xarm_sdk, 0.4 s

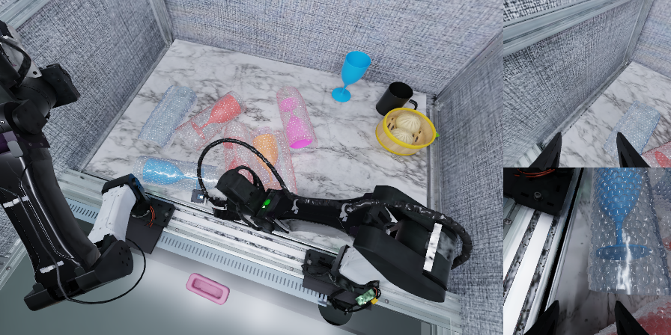R 85 83 61, 13 70 -70, 93 15 32, 53. L 141 430 355, 68 60 -43, 66 -75 0, 50. Camera -91 -80 710, 41 13 -90, 30 -95 0
right.set_servo_cartesian([85.1, 82.6, 61.4, 155.3, -39.4, 115.6])
right.set_gripper_position(488)
left.set_servo_cartesian([140.8, 430.2, 354.7, -180.0, -64.3, 41.3])
left.set_gripper_position(459)

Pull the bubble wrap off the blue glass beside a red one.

right.set_servo_cartesian([92.4, 115.2, 42.2, 153.4, -41.7, 116.2])
right.set_gripper_position(484)
left.set_servo_cartesian([142.6, 432.4, 355.6, -179.9, -64.7, 41.7])
left.set_gripper_position(458)
